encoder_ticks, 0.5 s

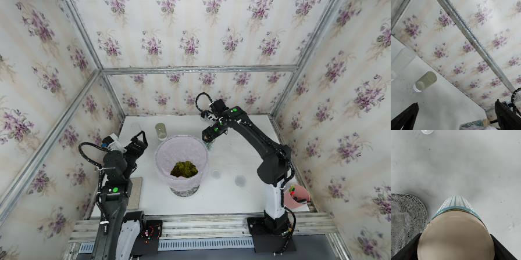R joints 30 118 120 -68 -10 -8, 401 -37 204, 27 34 -90, 66 -75 -9, 75. L joints 4 39 38 -5 8 -49, 296 298 317, 99 -7 -10, 3 -65 76, 92. Camera -127 53 878, 64 -2 -77, -2 -100 0
2387,3396,3411,1274,1938,1958,75,2097,2487,2476,1988,2142,1491,92

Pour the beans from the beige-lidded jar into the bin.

2373,3322,3458,1280,1886,2043,59,2097,2487,2476,1988,2142,1491,93
